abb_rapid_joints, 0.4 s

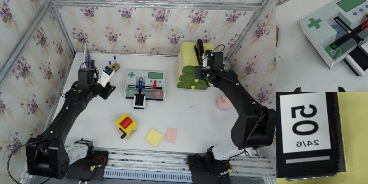R joints 5 91 74 -30 5 6, 440 -273 191, 69 -1 -72, -3 -100 -1, 45. L joints -5 66 49 -25 24 20, 323 208 191, 64 -46 -61, -58 -81 0, 40. Camera -157 49 885, 54 2 -84, 5 -100 1
T_ROB_R: MoveAbsJ [5.4,91.4,73.9,-29.5,4.7,5.7], vmax, fine, tool0;
T_ROB_R: g_MoveTo 45.5;
T_ROB_L: MoveAbsJ [-4.7,65.8,48.8,-25.2,23.8,20.1], vmax, fine, tool0;
T_ROB_L: g_MoveTo 40.0;

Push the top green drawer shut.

T_ROB_R: MoveAbsJ [5.5,91.7,74.3,-28.8,5.5,5.3], vmax, fine, tool0;
T_ROB_R: g_MoveTo 45.6;
T_ROB_L: g_MoveTo 39.9;
